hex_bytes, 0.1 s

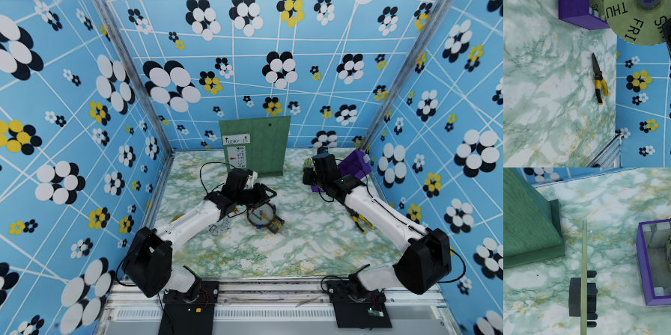R 231 668 520, -7 65 76, 98 18 -6, 2. L 63 686 420, 82 49 31, 51 -86 0, 44. Camera 893, -1 77 64, 100 2 0

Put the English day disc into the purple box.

8018278407B88007FBFFF80080080080080080086C
